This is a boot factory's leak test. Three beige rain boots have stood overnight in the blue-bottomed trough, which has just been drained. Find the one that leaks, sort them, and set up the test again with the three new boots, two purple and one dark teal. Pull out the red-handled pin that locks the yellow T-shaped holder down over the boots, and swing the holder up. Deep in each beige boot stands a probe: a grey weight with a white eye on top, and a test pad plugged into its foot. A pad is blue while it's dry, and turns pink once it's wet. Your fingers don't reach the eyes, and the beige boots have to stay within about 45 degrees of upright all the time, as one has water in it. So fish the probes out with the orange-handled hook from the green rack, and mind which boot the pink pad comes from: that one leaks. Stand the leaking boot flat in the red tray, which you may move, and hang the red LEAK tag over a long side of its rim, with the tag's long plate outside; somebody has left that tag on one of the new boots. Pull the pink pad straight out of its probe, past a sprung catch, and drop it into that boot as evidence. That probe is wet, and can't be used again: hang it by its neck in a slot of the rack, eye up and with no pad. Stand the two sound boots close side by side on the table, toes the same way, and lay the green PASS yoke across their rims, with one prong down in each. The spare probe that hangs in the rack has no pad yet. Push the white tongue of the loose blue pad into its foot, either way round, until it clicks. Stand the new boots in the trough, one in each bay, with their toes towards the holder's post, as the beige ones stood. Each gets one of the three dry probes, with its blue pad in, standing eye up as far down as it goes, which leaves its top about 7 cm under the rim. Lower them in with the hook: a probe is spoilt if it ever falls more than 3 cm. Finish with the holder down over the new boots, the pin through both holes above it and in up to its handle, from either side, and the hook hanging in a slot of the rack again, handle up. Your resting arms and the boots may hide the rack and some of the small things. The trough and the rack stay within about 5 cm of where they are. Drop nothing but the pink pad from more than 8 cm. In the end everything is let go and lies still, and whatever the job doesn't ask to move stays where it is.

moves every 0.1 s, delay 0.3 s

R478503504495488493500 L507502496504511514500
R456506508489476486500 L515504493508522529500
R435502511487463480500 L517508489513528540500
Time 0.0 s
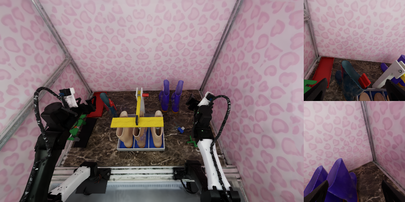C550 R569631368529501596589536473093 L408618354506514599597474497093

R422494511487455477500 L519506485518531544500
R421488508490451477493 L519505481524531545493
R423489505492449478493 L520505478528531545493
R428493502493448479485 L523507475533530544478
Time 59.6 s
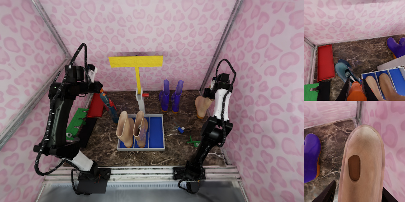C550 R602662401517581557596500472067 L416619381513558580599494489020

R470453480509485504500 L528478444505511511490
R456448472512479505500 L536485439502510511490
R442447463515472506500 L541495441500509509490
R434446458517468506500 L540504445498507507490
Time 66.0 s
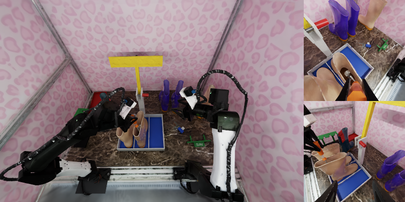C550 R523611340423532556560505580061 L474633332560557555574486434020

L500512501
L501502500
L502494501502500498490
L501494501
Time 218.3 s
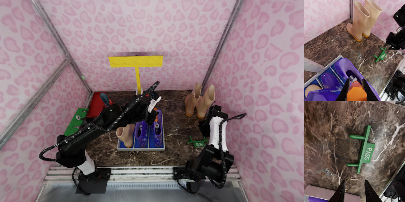C550 R586693333506600505514504401034 L502632340559557557574490433020

R504501493496503499500 L507510505501499497490
R503501493496502499500 L506507504501499496490
R503501492496502499500 L505504503502499495490
R502501493496501500500 L501507501501499496490
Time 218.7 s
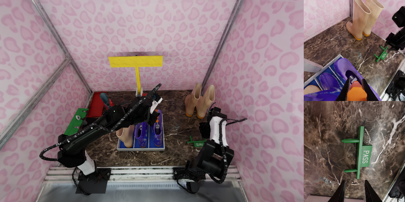C550 R587697332505600500505500400034 L504635341559558556574491433020

R501501493496501500500 L497513499500499498490
R499501495 L497510499
R499499497 L499503500
R499499498 L501496501
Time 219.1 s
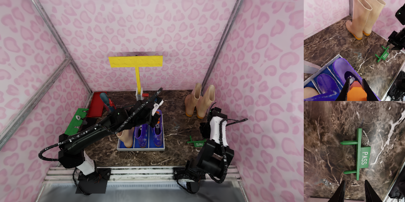C550 R588698331507600499503498400034 L505642341559558557574490433020

L499496500
L499497500
L498497500
L498498499
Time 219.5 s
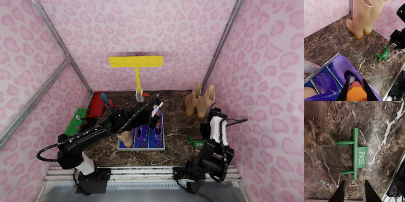C550 R588698330506600496502496400034 L505644341559558557574490433020

L499498500
hold
hold
hold
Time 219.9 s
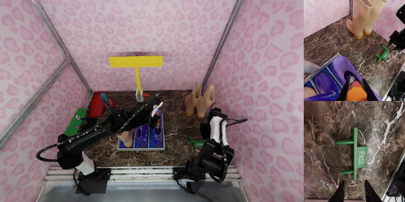C550 R588698330506600496502495400034 L505643341559557557574490434020

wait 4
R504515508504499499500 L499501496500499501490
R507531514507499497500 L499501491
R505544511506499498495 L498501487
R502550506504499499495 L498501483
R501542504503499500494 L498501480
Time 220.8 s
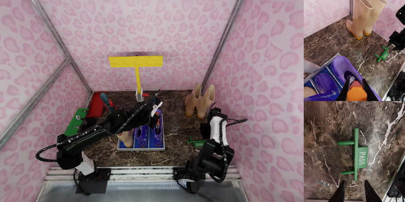C550 R588699330507600497502497400034 L504643341559557557575489434020

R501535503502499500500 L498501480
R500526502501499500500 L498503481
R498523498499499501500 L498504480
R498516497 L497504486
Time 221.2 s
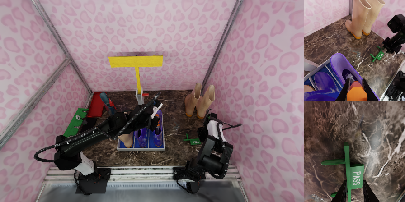C550 R588712330507600497502497400027 L505642337559557558575489434020

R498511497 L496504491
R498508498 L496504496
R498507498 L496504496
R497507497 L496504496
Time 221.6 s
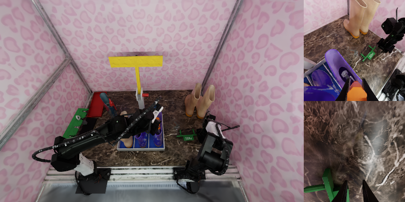C550 R588717330507600497503497400026 L505642333560556557574488434020

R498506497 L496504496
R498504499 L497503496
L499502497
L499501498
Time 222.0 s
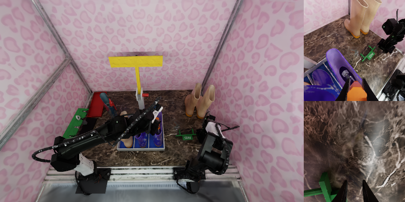C550 R588718330507600497503497400026 L505642333559557558575489435020

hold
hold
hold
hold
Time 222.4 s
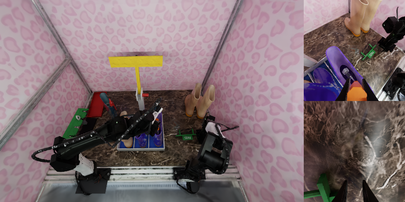C550 R588719330507600497503496400026 L504643332558558558575490435020

R493487496497502502500 L496495497499500507490
R486473492495504503500 L491490494498500515490
R478460502496505502500 L498473497500501512490
R472452513498507500500 L504469502502501508490
R465453522500507499500 L501466510506500502490
R461459524500508500500 L498460516510500497490
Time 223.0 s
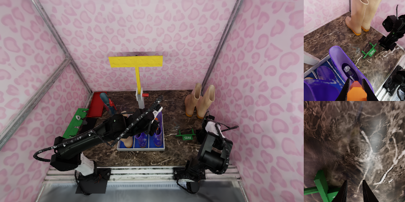C550 R586717329505600493503493400026 L503637330556560558575493435020

R465467522500506500505 L488461512511499495490
R470474521501505500505 L482462508512498494490
R483485511499505500500 L465476506507494499490
R492491503499505500500 L450482505504491502490
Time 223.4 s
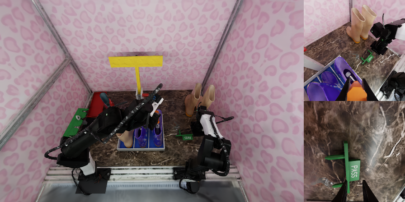C550 R575703339506600497503496400027 L503622332559553561575493434020

R499494498499504500500 L434486508501486504490
R500494498499503500500 L423492510498482506490
R501494498 L420497513496479506490
R500494499 L420500513495477505490
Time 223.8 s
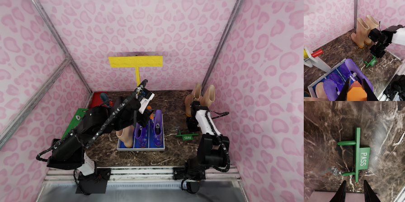C550 R569700343506600497502497400030 L493613332557547567578495438020

R500495500 L421501513496475502490
R500496500 L422503513496474501490
R501498500 L423507515497472499490
L427511518497471499490
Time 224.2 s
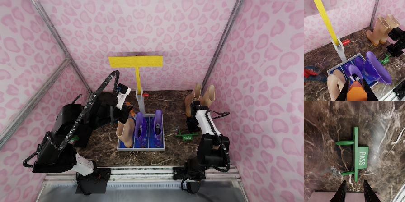C550 R568699342506600496501496400030 L468609335541550576589496455020

L431518521498470499490
L434520523499470498490
L437524524500470498490
L439523526503470496490
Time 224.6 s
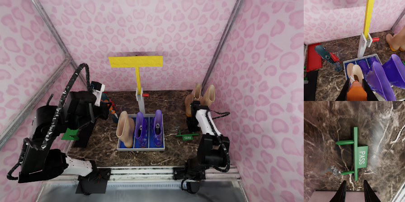C550 R568699342506600496500496400030 L441610338518551584598493483020

L442528526504471496490
L444532525504472497490
L448538522503475497490
L451541521503477497490
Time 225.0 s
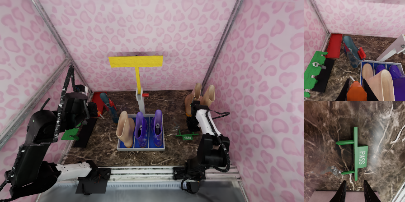C550 R568699342506600496500496400030 L417620342489554584598493518020

L454546516502480497490
L457549513501482496490
L458550510500484496490
L458551508500484497490
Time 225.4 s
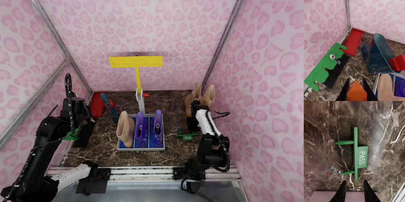C550 R568699342506600496500496400030 L396636345463555575588494547020

L465545505498487498490
L471539502496490499490
L484519505499496499490
L493507507
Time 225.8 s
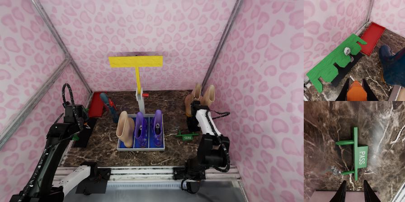C550 R569699342506600496500496400030 L381656343448560562574495567020

L499500508
L499499507
L499501505
L499501505
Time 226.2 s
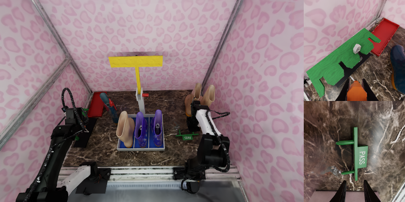C550 R569699342506600496500496400030 L375663342445561556569496572020

L500502504
L500502503
L500502502
hold
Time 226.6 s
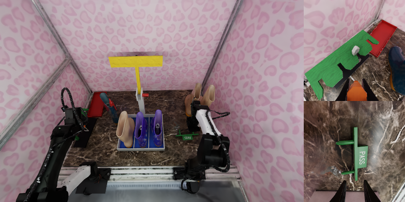C550 R569699342506600496500496400030 L375662343445561558570495572020

hold
hold
hold
R501515507504498499500 L489498504500501500490
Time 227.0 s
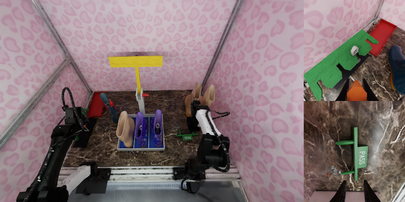C550 R569699342506600496500496400030 L375663344446561558570496571020

R501530514507497499500 L479497508500504500490
R501543509505497499500 L470496508500504500490
R500547504502497499500 L470494509501505500490
R500541501500498500495 L471493506501503500490
R500537499498498500495 L470493504501501501490
R499530496497499500500 L482490505
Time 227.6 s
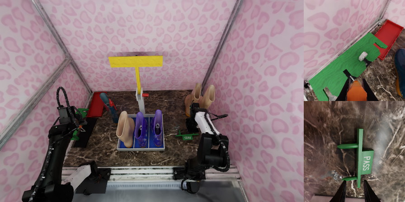C550 R569706344506600500501500400030 L366664343445563555568496573020

R499526492496499500500 L492489504502503502490
R499519492496499500500 L500495504502503502490
R499514492496499500500 L501502504503502501490
R499510494497499500500 L501502503503501501490
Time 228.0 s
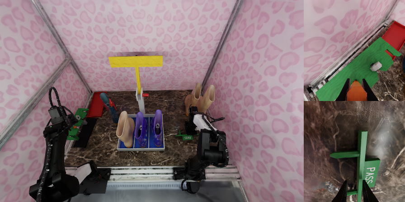C550 R569714344506600500503500400026 L358665343444564553567496574020

R499510493497499500500 L501502502
R499510493497499500500 L502501501
R499510493497499500500 L502501500
R499509493497500500500 L502501500
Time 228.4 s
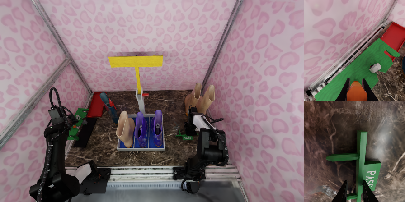C550 R569717344506600499503499400026 L357665344445563555568496573020

R499509493497500500500 L502501500
R499509492496500500500 L502501500
R499509492496500500500 L502501500
R499509493497500500500 L502501500
R499509493497500500500
R499509493497500500500
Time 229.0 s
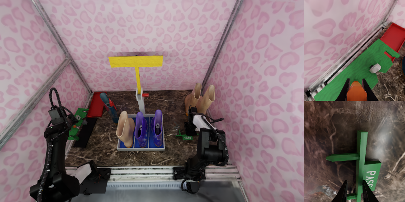C550 R569717344506600499503499400026 L357665344444562555568496573020

R499509493497500500500
R499502492497500500500 L500501499499500500528
R499495492496500500500 L500501499499500500528
R499495493497500500500 L500501499499500500523
R499496493497500500500
R499496495 L508497485496499499500
R499496496 L517493472493497497500
R499498498 L529485466493498496500
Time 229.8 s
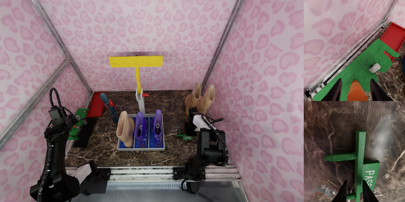C550 R569717343506600498503498400026 L357666344445562556569496573046

R500500499500500500500 L536477467494498496500
R500502500 L548477474493501495500
R500504500 L557482478491503493500
R499507499 L564485484490507492500
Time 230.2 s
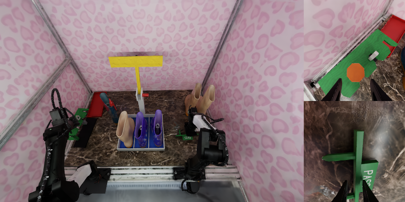C550 R568717343506600498503497400026 L364664339448567553570498571046

R499509497498500500500 L563484486491508493500
R499507496 L563483491494512496500
R499505498 L564482495496515498500
R500504498 L562480497500517502512
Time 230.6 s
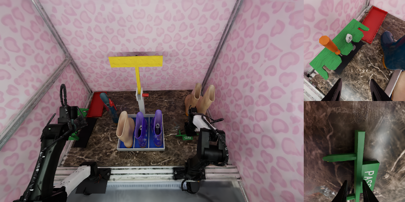C550 R568717343506600498503498400026 L386655336462572558580495559046

R500504498 L560477500504518505512
R500504498 L560477499508513507525
R499504498 L561477499510507508519
R499503498 L563485495509504505516
